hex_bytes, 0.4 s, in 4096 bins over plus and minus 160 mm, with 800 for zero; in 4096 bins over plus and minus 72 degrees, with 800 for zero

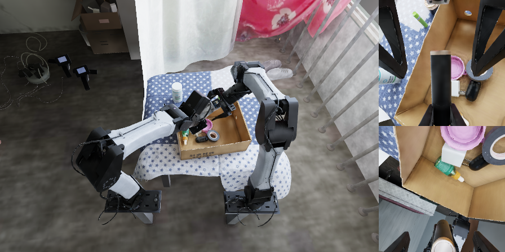R 99 730 519, -70 70 -16, 53 35 -77, 73. L 56 738 490, 31 77 56, 52 36 -78, 19. Camera 901, 2 85 52, 100 -2 0

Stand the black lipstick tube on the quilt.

8048038028048047FE464800800800800800800FFF
